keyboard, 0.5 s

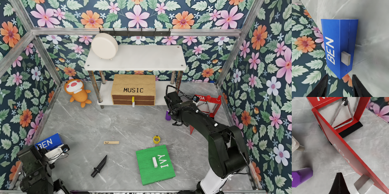R 228 756 502, 46 76 45, 69 0 -72, 0. L -480 794 303, -44 67 60, 38 74 -55, 42. Camera 883, 1 76 65, 100 -1 0

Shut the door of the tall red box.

L> f1
